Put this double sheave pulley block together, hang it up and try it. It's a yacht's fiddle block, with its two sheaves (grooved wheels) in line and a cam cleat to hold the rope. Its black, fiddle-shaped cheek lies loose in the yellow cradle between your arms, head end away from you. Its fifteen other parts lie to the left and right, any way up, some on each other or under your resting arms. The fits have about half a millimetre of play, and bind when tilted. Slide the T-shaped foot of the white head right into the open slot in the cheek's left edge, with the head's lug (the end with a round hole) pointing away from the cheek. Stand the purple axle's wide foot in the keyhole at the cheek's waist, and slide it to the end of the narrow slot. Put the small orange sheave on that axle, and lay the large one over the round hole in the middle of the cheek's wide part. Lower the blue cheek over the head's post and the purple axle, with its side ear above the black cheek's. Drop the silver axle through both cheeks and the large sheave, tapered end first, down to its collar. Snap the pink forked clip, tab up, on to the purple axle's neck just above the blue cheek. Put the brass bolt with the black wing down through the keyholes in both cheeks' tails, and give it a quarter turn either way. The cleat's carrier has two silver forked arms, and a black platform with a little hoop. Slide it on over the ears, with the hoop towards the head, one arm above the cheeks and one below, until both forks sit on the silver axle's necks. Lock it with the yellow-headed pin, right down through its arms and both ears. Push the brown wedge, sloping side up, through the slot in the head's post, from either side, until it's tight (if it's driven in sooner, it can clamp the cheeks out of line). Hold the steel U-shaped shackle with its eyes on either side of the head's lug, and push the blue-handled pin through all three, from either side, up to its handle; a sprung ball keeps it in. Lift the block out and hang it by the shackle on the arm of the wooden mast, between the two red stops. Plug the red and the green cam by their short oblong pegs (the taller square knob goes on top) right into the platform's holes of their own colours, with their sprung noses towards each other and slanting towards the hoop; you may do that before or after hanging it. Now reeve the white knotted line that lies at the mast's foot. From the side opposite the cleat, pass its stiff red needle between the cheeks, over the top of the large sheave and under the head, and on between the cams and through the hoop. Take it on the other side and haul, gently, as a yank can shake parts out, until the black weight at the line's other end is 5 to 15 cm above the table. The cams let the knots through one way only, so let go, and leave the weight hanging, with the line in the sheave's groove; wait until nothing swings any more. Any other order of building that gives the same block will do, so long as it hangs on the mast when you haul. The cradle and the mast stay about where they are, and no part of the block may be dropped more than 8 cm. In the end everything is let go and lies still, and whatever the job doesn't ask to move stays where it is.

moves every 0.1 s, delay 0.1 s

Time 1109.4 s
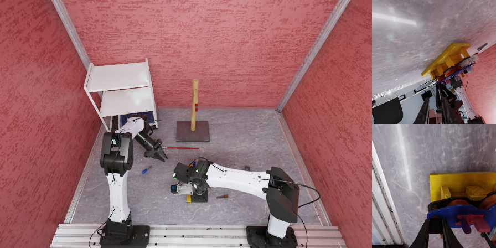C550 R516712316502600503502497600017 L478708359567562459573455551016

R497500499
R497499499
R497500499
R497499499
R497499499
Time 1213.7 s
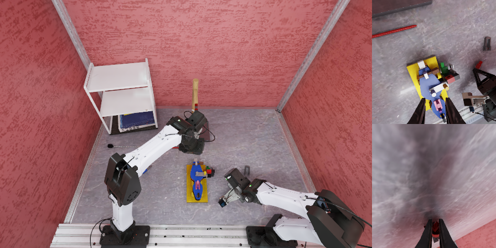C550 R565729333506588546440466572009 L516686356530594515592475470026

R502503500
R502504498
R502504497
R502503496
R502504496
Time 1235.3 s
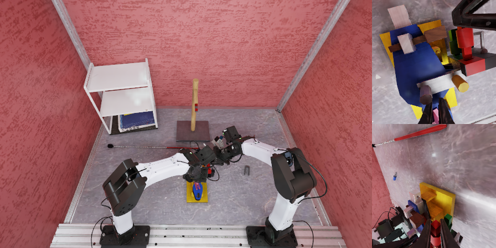C550 R530714358432573500573568498013 L518713336519597513596484475009

R500499492 L498507499
R499500490 L498507499
R499500489 L498507499
R499500490 L498507499
R499501490496498500490 L498507499
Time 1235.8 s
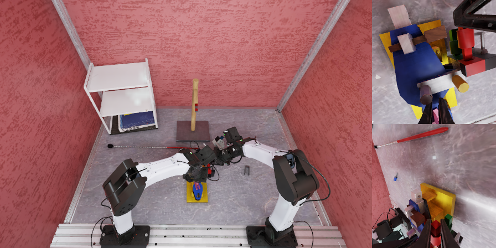C550 R530714358432573503573568499013 L518713336519597513595484475009

R499501490496498500490 L498507499
R499501490496498500490 L498507499
R499501490496498500490 L498507499
R499501490496498500490 L498507499
R499501490496498500490 L498507499
R499501490496498500490 L498507499
R499501491496498500490 L498507499
R499501491496498500490 L498507499
R499501491496499500490 L498507499
R498500492497499501490 L498507499
R498500493497499501490 L498507499
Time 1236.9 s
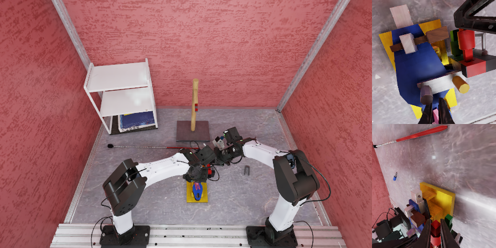C550 R530714358432573502573568499013 L518713336520597513595484475009

R498500493497499501490 L498507499
R498500493497499501490 L498507499
R498500494 L498507499
R498500494 L498507499
R498500494 L498507499
R498500494 L498507499
R498500494 L497507499
R498500494 L498507499
R498500494 L498507499
R498500494 L497507499
R498500495498499501490 L497507499
R499499497 L498507499
R500499498 L497507499
R500499499499499501490 L497507499
R499499500 L498507499
R499498501500499502490 L498507499
R499498502 L498507499
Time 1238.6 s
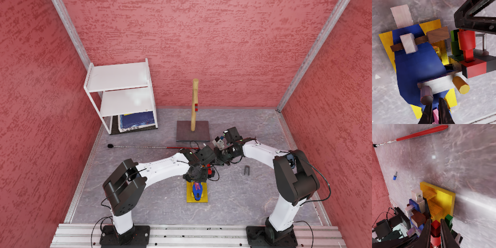C550 R530713358432573502573568500013 L518713336520597513595484475009

R499498502 L497507499
R499498503 L498507499
R499497504501499502490 L497507499
R499497504 L498507499
R499498511504501502490 L498507499
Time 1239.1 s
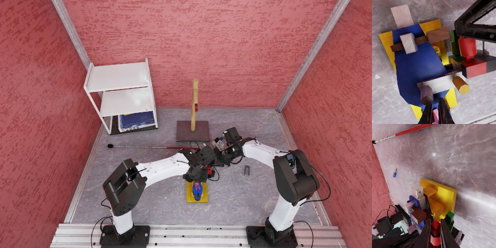C550 R530713355432573498573568500013 L518713336520597513595484475009

R500498513504501502490 L498507499
R500497513505502502490 L497507499
R500497513505502502490 L498507499
R499498511504501502490 L498507499
R498499509504501502490 L498507499
R498499507504501502490 L498507499
R499499506504501501490 L498507499
R499500505504501501490 L497507499
R499500504503501501490 L498507499
R499500504503501501490 L497507499
R499500504503501501490 L498507499
R499500504503501501490 L498507499
R499500504503501501490 L497507499
R499500504503501501490 L497507499
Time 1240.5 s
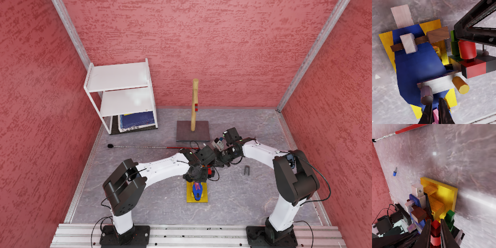C550 R530713355431573498573569500013 L518713336520597513595484475009

R499500504 L498507499
R499500504 L497507499
R499500505 L497507499
R500500505 L497507499
R500500505 L497507499
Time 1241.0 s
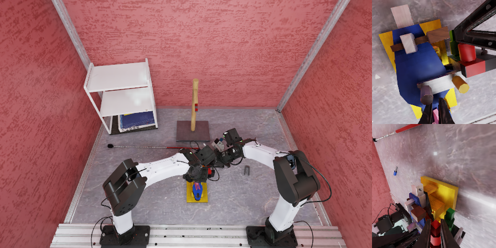C550 R530714354431572498572569499013 L518713336520597513595484475009

R500500505 L497507499
R500500505 L497507499
R500500505 L498507499
R500500503502501499509 L497507499
R500500502 L497507499
R501500500 L498507499
R501501498500501499500 L498507499
R501501497 L497507499
